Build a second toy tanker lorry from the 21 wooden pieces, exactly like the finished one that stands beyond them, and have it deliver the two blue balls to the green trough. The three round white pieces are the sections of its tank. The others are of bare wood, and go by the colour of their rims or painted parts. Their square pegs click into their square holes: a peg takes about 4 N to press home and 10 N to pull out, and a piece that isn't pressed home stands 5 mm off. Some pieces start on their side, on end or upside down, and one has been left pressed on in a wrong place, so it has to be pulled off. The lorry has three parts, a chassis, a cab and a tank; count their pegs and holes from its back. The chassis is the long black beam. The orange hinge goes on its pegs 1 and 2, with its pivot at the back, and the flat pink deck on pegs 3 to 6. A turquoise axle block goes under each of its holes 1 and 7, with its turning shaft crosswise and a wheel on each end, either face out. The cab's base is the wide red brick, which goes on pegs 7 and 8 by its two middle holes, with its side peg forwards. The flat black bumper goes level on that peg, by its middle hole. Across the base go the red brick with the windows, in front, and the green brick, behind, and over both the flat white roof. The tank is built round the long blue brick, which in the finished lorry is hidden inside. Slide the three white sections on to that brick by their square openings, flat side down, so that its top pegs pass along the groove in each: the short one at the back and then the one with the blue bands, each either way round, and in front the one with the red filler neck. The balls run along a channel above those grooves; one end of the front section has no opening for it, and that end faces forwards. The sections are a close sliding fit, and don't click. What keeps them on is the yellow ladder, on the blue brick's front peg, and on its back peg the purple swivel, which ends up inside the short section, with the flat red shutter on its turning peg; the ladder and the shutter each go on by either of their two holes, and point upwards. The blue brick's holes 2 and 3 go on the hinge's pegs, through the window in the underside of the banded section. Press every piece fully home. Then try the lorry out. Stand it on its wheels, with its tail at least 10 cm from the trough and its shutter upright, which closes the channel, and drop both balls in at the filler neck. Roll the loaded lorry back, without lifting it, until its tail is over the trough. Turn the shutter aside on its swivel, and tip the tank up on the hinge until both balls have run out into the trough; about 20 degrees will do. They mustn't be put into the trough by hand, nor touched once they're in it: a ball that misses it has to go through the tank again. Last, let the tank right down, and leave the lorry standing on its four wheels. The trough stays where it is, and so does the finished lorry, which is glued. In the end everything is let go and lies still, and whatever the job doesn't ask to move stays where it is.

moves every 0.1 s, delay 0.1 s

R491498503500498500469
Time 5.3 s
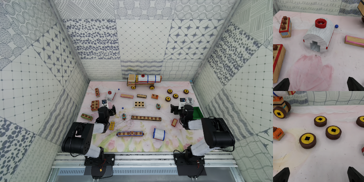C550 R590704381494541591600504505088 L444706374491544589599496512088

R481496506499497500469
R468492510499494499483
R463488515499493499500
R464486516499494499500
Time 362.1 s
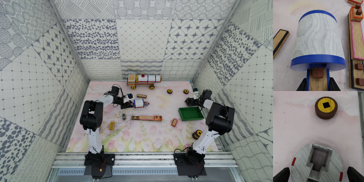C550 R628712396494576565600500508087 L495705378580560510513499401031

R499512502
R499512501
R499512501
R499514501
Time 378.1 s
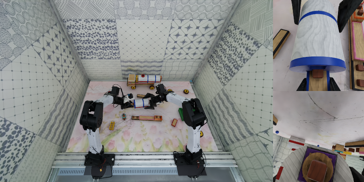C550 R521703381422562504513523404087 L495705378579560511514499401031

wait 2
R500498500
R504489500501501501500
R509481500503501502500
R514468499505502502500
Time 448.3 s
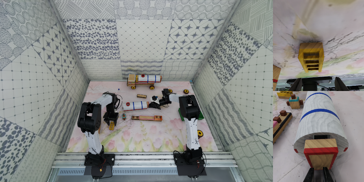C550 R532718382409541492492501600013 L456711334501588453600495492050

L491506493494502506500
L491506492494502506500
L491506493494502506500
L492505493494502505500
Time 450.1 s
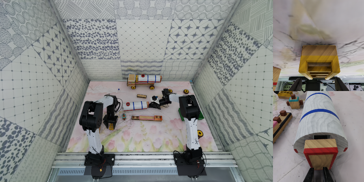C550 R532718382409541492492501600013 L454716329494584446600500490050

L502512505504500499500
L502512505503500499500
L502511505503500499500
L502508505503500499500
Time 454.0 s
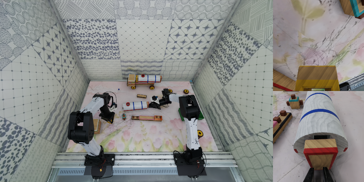C550 R532718382409541492492501600013 L453707339515597479589477460031

L507490538525518480490
L508490538525518480490
L509491537525519481490
L510493537525519481490
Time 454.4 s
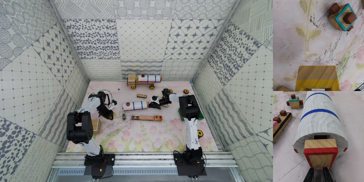C550 R532718382409541492492501600013 L453707347529595492577471443031

L510496537525519480490
L510498538524518480490
L510499538524518480490
L511498538525518480490
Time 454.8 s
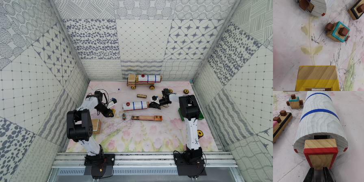C550 R532718382409541492492501600013 L454709355546589501560470426031

L511496539526518480490
L511494541528518480490
L511493541528518480490
L513494539528518479490
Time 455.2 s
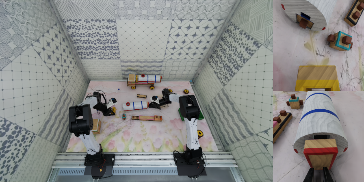C550 R532718382409541492492501600013 L456713362561579505543473414031

L514495538528517479490
L516497535527517479490
L518497532527516479490
L514493526523512484490
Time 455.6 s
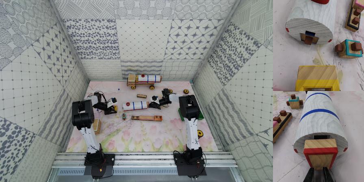C550 R532718382409541492492501600013 L460718370574567506524482405031

L514492521520509486490
L515490519518508488490
L515492519517507488490
L514494516515506489490
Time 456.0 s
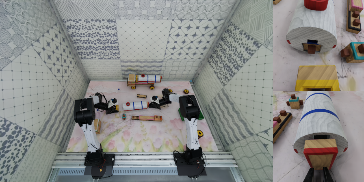C550 R532718383409541492492501600013 L463719373580560507517489402031

L514493514512504491490
L513491513511502493490
L513492513509501494490
L513493511507501495490
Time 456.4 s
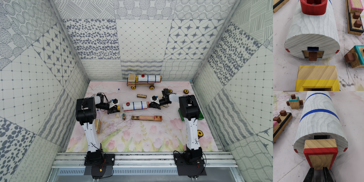C550 R532718383409541492492501600013 L466720375583556508512496401031

L511494509506500495490
L509494507504500495490
L506494506504499495490
L505493506504499495490
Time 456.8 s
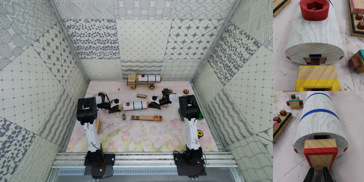C550 R532718383409541492492501600013 L468721376583556508512497401031

L504493505504500495490
L504493505504500495490
L504493505504500495490
L503493504503500496490
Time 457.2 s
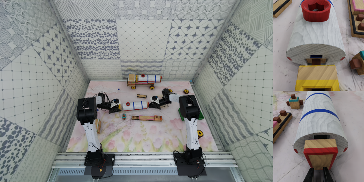C550 R532718383409541492492501600013 L468720376583555509512498401031

L503495503502500497490
L502497501
L501498501
hold
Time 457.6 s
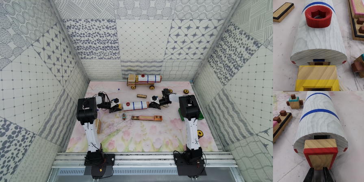C550 R532718383409541492492501600013 L469719377585552510512500401031

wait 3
L500502500
L501504501500499500490
L501504501
L501503500
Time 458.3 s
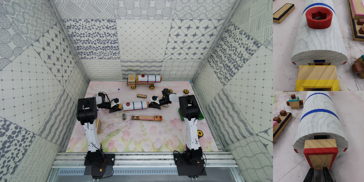C550 R532718383409541492492501600013 L469719377585551511513500401031

L501502501
L501501501
L502501500
L503501499
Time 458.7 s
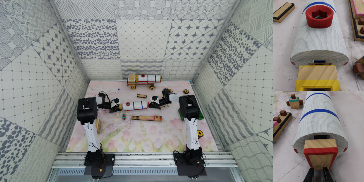C550 R532718383409541492492501600013 L470720377585551511513500401031

L503500499500501500490
L504499500
L503498500
L504498500501502500490
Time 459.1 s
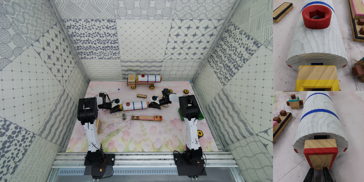C550 R532718383409541492492501600013 L471720377585551510512499401031

L503498501
L503498501
L503498501
L503498501
L503498501
L502498501
L501500500
hold
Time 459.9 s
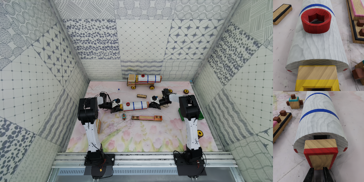C550 R532718383409541492492501600013 L472720377585551509511500401031

L498500500
hold
L498500500
hold
R496498498500499501500 L505498500500498498490
R494496497500498502500 L512497500500498496490
R495496497 L511497500500498496490
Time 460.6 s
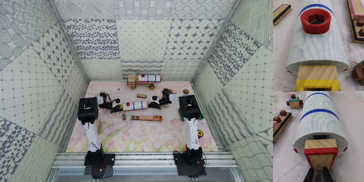C550 R532718383409541492492501600013 L472720377586551509511500401031

R492495496500498503500 L512494499501499497490
R489494494500497504500 L513493499502501497490
R489494494500497504500 L513493498502500497490
R489494494500497504500 L513493498502499498490
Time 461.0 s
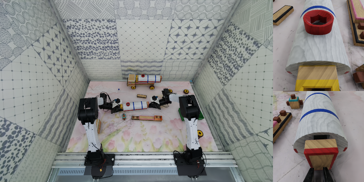C550 R532718383409541492492501600013 L473720377587549511513498401031

R489494493499497504500 L513493498502502498490
R489494493499497504500 L512493499502506498490
R492495495499497503500 L510494499502505499490
R494496496499498502500 L507496499502503500490
